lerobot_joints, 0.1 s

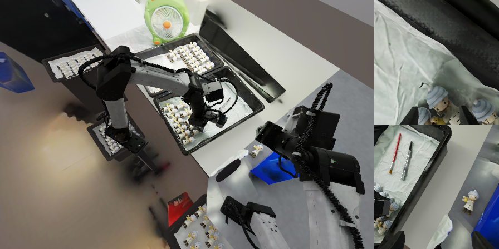R joints 19 57 62 -59 -7 20, 237 -207 226, 51 30 -81, 10 -95 -29, 70. L joints -45 103 71 -47 16 36, 223 19 65, -7 -32 -94, -99 -12 11, 42. Camera -84 -90 721, 38 24 -90, 54 -84 0
{"right_j1.pos": 19.4, "right_j2.pos": 57.4, "right_j3.pos": 61.7, "right_j4.pos": -58.8, "right_j5.pos": -6.6, "right_j6.pos": 20.2, "right_grip.pos": 74, "left_j1.pos": -45.2, "left_j2.pos": 103.4, "left_j3.pos": 70.8, "left_j4.pos": -46.6, "left_j5.pos": 16.3, "left_j6.pos": 35.5, "left_grip.pos": 45}

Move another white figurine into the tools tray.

{"right_j1.pos": 19.4, "right_j2.pos": 57.4, "right_j3.pos": 61.7, "right_j4.pos": -58.8, "right_j5.pos": -6.6, "right_j6.pos": 20.2, "right_grip.pos": 75, "left_j1.pos": -45.7, "left_j2.pos": 106.3, "left_j3.pos": 69.7, "left_j4.pos": -43.2, "left_j5.pos": 16.2, "left_j6.pos": 34.8, "left_grip.pos": 46}
